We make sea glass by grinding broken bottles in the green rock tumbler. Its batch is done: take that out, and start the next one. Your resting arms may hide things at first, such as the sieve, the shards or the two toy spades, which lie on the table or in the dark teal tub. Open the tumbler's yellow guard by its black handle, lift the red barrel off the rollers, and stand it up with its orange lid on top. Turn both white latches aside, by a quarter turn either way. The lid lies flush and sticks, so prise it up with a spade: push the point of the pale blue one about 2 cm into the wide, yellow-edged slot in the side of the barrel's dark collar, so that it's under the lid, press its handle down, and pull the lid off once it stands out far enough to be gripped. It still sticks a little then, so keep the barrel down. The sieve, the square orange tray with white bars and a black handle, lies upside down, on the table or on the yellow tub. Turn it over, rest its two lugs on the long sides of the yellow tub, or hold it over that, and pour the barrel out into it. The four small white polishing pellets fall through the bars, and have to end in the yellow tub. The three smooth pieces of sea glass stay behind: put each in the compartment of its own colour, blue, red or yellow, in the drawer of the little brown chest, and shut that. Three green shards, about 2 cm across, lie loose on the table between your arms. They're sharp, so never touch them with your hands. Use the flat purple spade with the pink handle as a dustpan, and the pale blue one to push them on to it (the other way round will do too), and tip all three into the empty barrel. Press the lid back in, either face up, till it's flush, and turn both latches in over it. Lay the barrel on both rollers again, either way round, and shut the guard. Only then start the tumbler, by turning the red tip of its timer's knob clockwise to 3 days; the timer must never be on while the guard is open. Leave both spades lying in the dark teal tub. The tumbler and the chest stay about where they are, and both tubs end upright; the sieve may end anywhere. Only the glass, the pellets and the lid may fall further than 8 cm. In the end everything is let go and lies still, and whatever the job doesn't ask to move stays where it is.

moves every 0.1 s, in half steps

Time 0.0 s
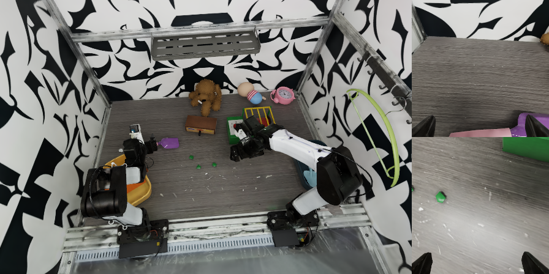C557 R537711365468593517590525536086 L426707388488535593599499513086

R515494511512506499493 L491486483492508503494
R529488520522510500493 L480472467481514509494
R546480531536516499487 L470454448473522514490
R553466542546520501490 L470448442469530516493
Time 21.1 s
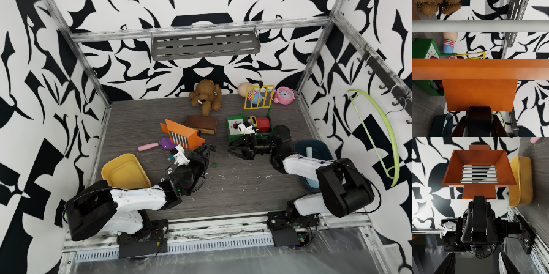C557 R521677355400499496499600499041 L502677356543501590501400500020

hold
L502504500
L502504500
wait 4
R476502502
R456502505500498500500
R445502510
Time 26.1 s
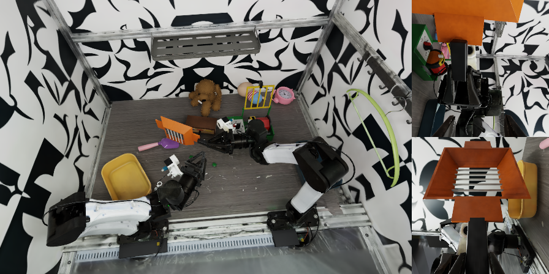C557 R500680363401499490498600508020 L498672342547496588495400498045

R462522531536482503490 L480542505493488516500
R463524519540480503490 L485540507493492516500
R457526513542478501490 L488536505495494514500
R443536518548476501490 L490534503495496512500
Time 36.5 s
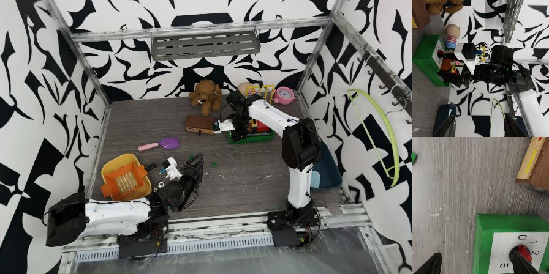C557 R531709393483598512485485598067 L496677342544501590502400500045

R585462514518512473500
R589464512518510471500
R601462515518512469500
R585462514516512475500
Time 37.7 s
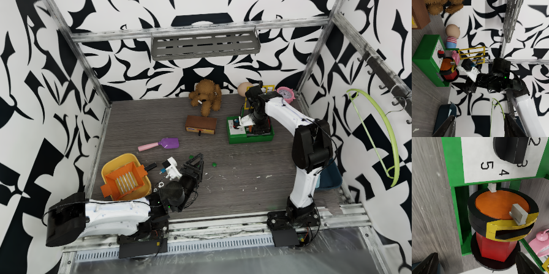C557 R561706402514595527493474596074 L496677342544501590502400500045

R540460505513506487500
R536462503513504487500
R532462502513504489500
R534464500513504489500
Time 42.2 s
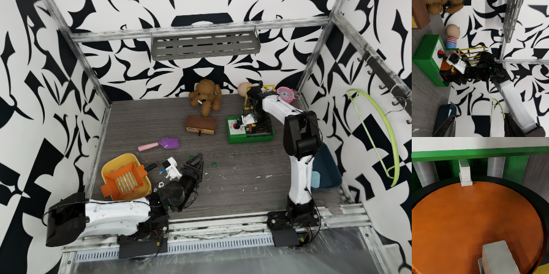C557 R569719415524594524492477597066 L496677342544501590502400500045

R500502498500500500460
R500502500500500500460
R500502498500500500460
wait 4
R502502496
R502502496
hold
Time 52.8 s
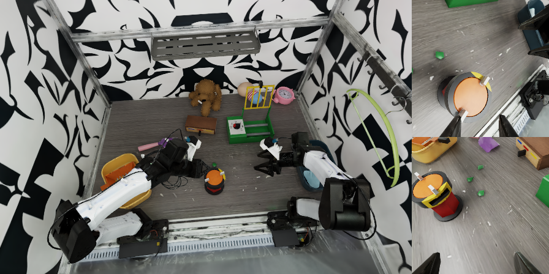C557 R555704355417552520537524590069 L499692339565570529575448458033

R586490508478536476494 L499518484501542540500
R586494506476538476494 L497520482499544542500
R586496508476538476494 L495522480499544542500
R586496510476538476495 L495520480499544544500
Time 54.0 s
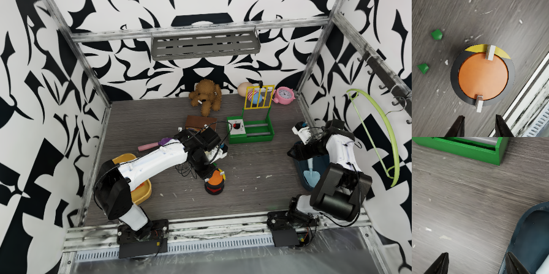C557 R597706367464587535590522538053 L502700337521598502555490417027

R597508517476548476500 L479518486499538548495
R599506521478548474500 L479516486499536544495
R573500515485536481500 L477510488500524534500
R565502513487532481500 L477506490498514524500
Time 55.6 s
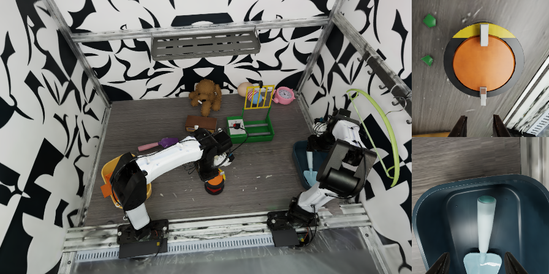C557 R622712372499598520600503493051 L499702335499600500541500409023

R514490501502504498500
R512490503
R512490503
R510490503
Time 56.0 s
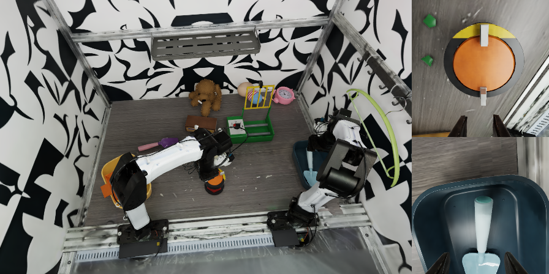C557 R623712373500598520600502492051 L499702336499600500541500409023

R508492501
R504494500
hold
hold
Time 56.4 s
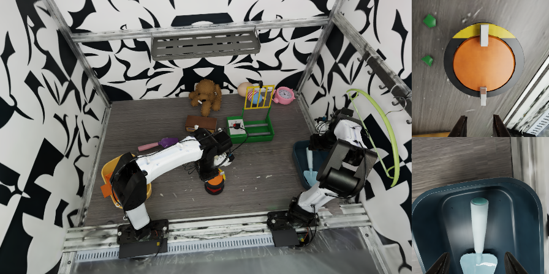C557 R624711373500598521600502491051 L499702336499600500541500409023

hold
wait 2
R500530500500500498500 L498518498500498498500
R502560500498502498500 L494534494500496498500
R500564496 L493536491
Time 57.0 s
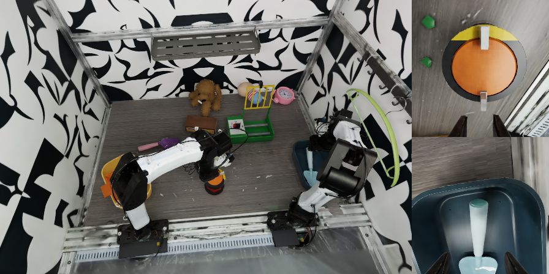C557 R624714373500598521600501491051 L499705335499600500541500409023

R500568496 L492536493
R502560502 L500532498
R502560504 L500526498502496498495
R500564502 L498516498500496498495
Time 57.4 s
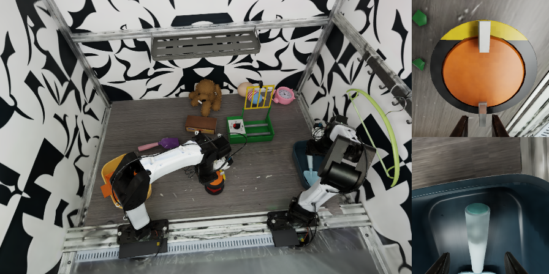C557 R624723373500598520600501491051 L499709335499600500541500409020

R500562502 L498508498500496498494
R500562502 L496506496500496500494
R498544502 L492506495500496500494
R498528500 L492506495500498502495
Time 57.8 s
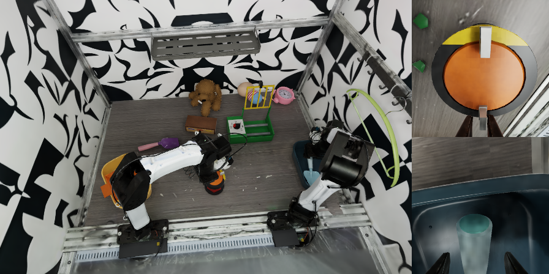C557 R625729373501598520600501491051 L499709335499600500542501409011

R498516498 L492504495500498500495
R496514494 L496500498500498500495
R493514491 L498502500500498498495
R493516489 L498506500500500498495
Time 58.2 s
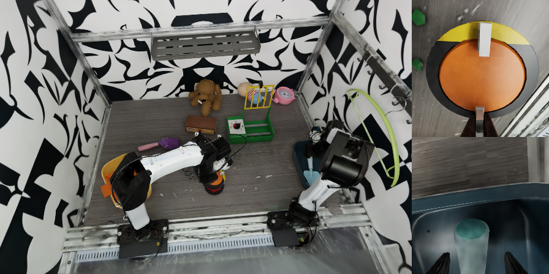C557 R625730374501598521600501491051 L499710335499600500542500409006

R495514490 L498506500500458498500
R496510494 L500506498500416500500
R498506498 L498506498498382500507
L498506500498364500500
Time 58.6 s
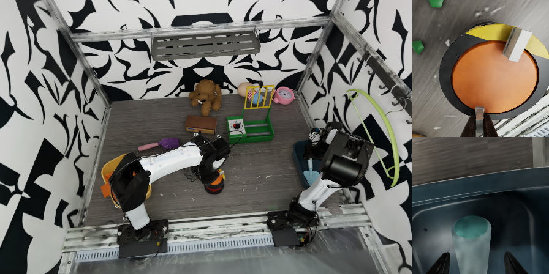C557 R625731373501598520599501490051 L499710334500600500572500431006

L498506500498354500500
L498506498498350500500
L498506498498348500500
L496506498498346500500
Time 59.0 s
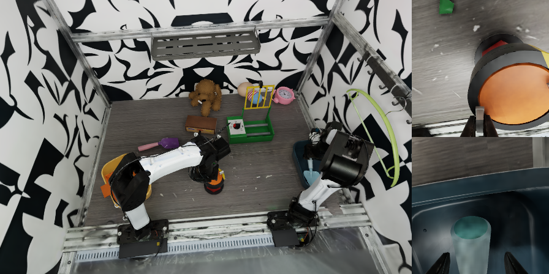C557 R625731373501598520599501490051 L499710334500600500600500495006

L496506500498374500500
L496506500498400500500
L498506500498438500500
L498506498498464502500
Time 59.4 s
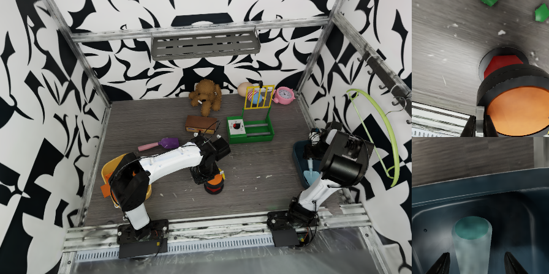C557 R625731373501598520599501490051 L499710334500600500591500540006

L500506498498482502500
L500506500500492500500
L500506500500496500517
L500506500500498500517
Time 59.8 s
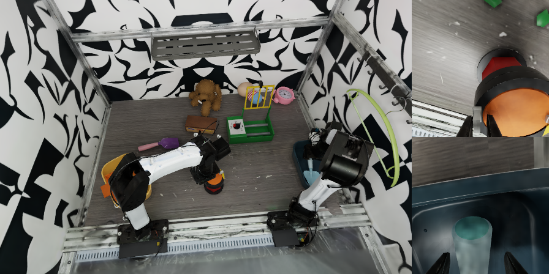C557 R625731373501598520599501490051 L500710335502600501589498546016

L496506498498498502511
L488506493496500506500
L488506493496500506500
L488506493496502506500
L488478493496504506500
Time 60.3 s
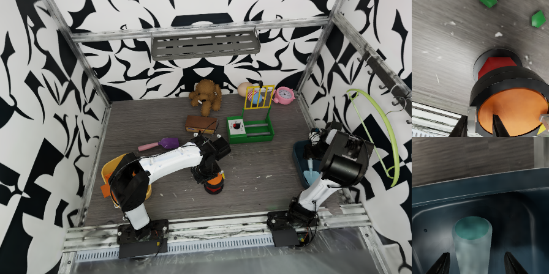C557 R625731373501598520599501490051 L500710335502600501589497546022

L490452493496504506500
L498446496498520506500
L517446509502534498500
L523464514502546498500
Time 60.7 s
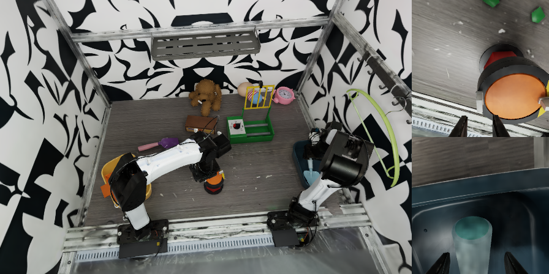C557 R625731373501598520599501490051 L499704334499600499592501540022

L525476514502554500500
L529482516502558498500
L531480516504560496500
L533480518504560494500
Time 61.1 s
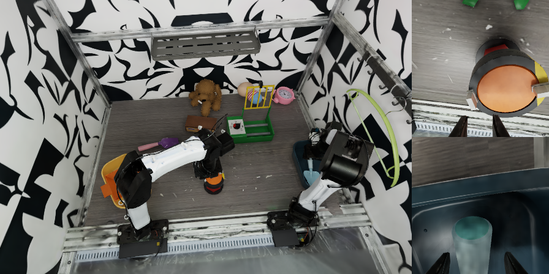C557 R625731373501598520599501490051 L501704335497600497599503516022

L535482520504562494500
L535484520504562494500
L535484520504562494500
L535484519505562492500
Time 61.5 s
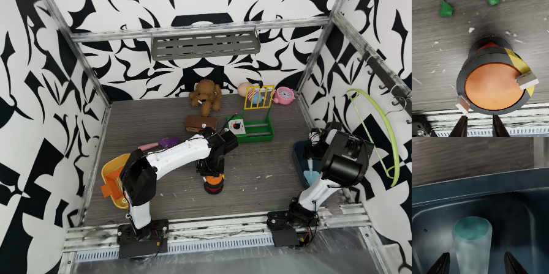C557 R625731373501598520599501490051 L504703336497600497599503489022

L537484521505562492500
L537484521505562492500
L539486521505562492500
L539486521505562492500
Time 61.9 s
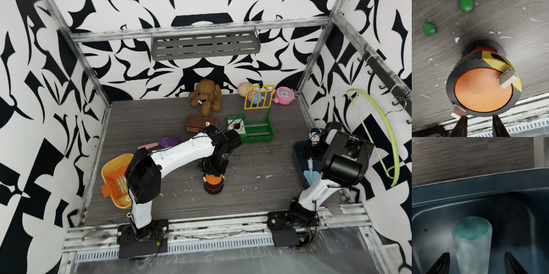C557 R625731373501598520599501490051 L507703338496600497593502462022

L539486521505562492500
L539484521507562492500
L539484519507562492500
L539484519505562492500
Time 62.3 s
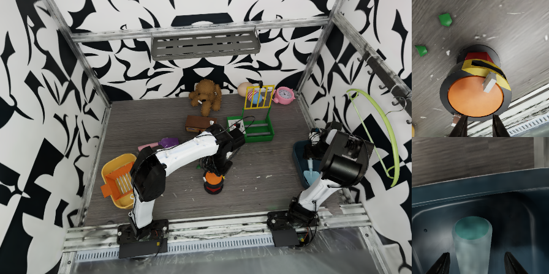C557 R625731373501598520599501490051 L510703339496600497579501439022

L537486521505560492500
L531488520507546492500
L529488518507544492500
L533486518507546492500
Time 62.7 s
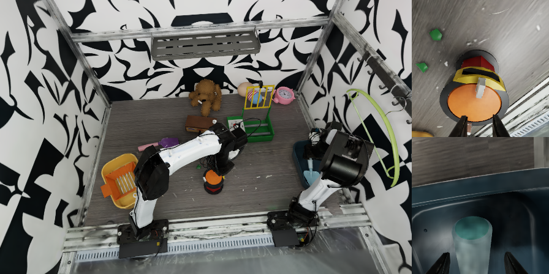C557 R625731373501598520599501490051 L512703340496600497564500423022

L533484520507540492500
L535486520507542492500
L531486520507544492500
L529486518507534492500
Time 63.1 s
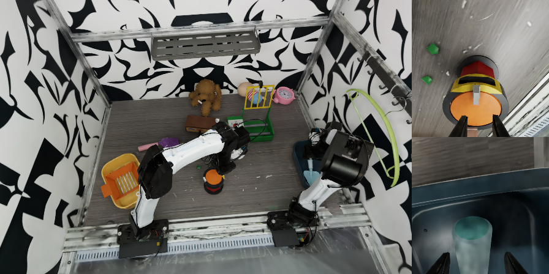C557 R625731373501598520599501490051 L514703341496600497549499413022

L525486516507524492500
L521486514507514492500
L521486514507510492500
L521486514507508492500
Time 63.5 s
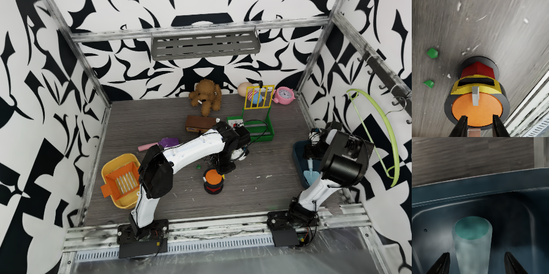C557 R625731373501598520599501490051 L515703342496600497544499410022

L521486514507506492500
L519490513507504492500
L511496509504502496500
L510500507
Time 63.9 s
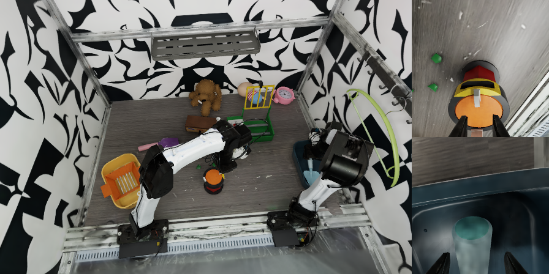C557 R625731373501598520599501490051 L516702343498600499542500409022

L508500505
L506498504
hold
hold
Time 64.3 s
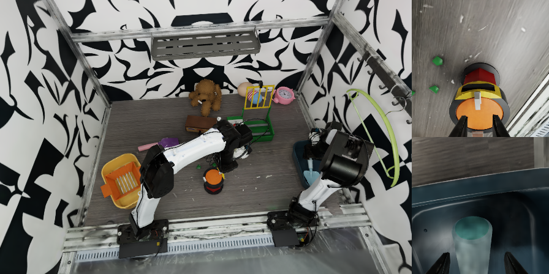C557 R625731373501598520599501490051 L517702343499600500542501409022

hold
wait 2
L496514504500494500500
L494524506500490500500
L492532505498486500500
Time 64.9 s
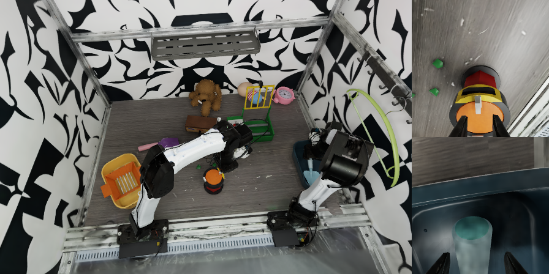C557 R625731373501598520599501490051 L518703344500600501542501409022

L488530501498486502500
L490524503498488500500
L492522501500490500500
L490522501498492500500
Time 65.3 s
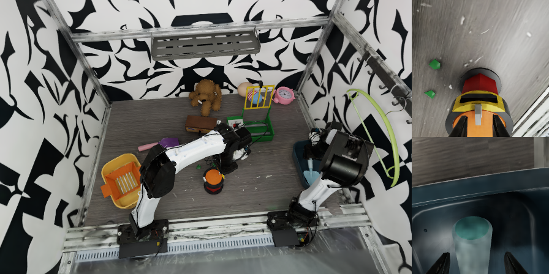C557 R625731373501598520599501490051 L517707344500600501545501411022

L490522501498494500500
L492522501498494500500
L492516499498494500500
L490512499
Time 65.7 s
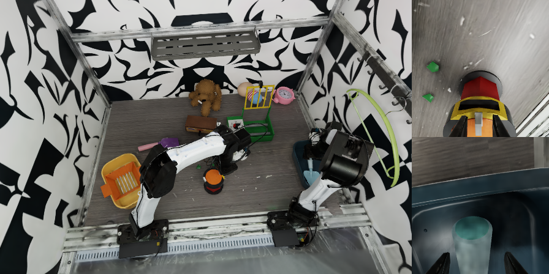C557 R625731373501598520599501490051 L518709344500600501545501411022

L490508497
R500498500498500500460 L488508497498494502500
R500500500498500500460 L488506497498494502500
R500498502498500500469 L488506497498494502500
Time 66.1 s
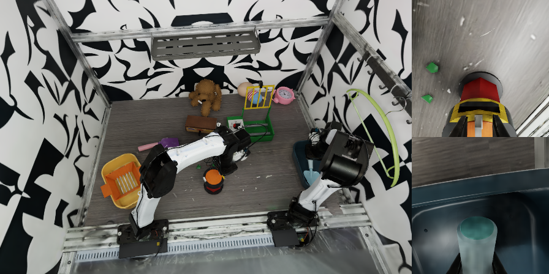C557 R625731373501598520600501490023 L517710344500600501546501411022

R502498502500500498478 L490502497
R502498502500500500478 L494498500
R502498502500500500478 L498494500
L500494500
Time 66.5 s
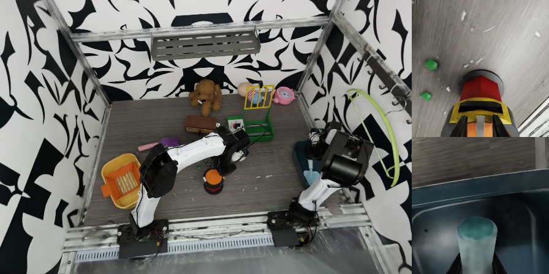C557 R625731373501598519600500490023 L516711344499600500548501412022

L500494498
L500494500
L500494500
L500492500
L500492500
L500494500
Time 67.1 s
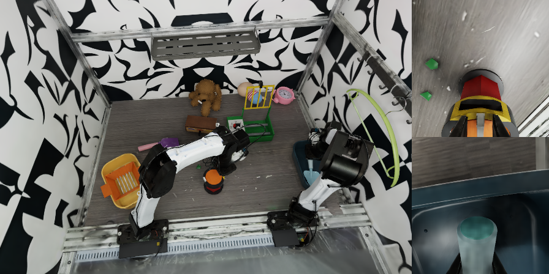C557 R625731373501598519600501490023 L516710344499600500548501412022

hold
hold
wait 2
L500502500500502500495
L500502500500502500495
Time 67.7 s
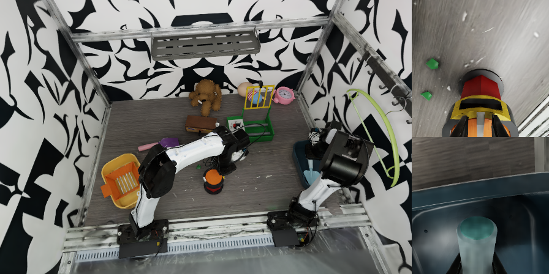C557 R625731373501598519600500490023 L516710344499600500548501412019

L500502500500500500494
L500502500500500500494
L500502500500500500494
L500502500500500500495
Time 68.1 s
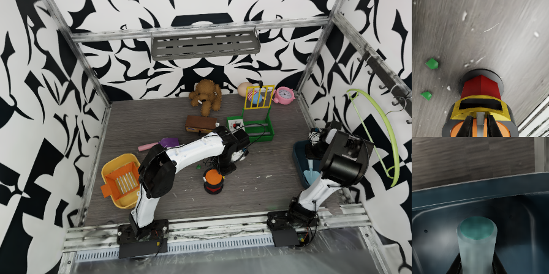C557 R625731373501598519600500490023 L516710344499600500548501412011

L500500500500500500495
L500500500500500500495
L500500500500500500495
L500500500500500500495
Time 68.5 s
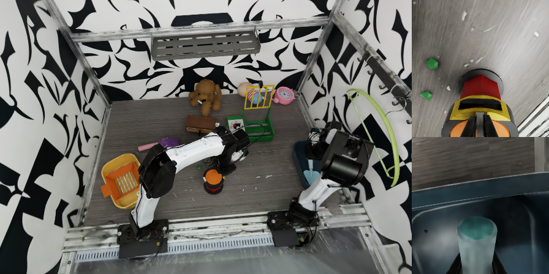C557 R625731373501598519600500490023 L516710344499600500548501412006

hold
L500504500500500500507
L500508500
L500508500500458500500
L500508500498416500500
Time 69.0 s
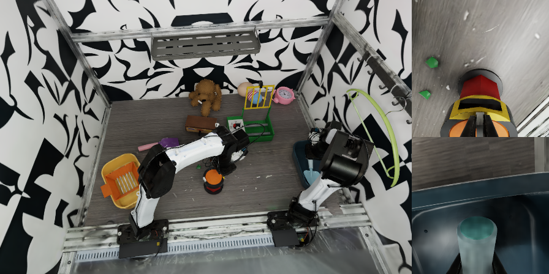C557 R625731373501598519600500490023 L516710344500600501555501416006

L500508500498380500500
L500508500498362500500
L500508500498352500500
L500508500498346500500
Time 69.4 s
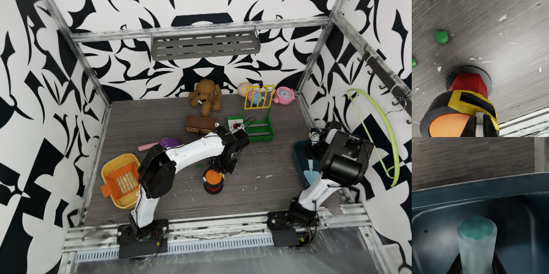C557 R625731373501598519600500490023 L516710344500600500593500464006

L500508498496344500500
L500508498496342500500
L500508498498370500500
L498508498498398500500
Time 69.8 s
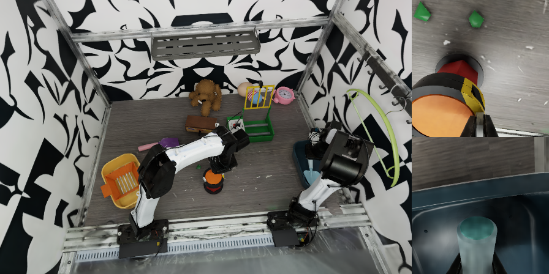C557 R625731373501598519600500490023 L517710344500600500595500530006

L498508498498434502500
L498510498498462502500
L498510498498480502500
L498510498498488502500
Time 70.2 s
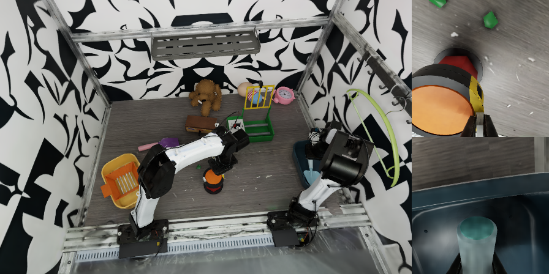C557 R625731373501598519600500490023 L517710344501600501587499548006

L498510498498492502500
L498510498498494502500
L498510498
L498508496
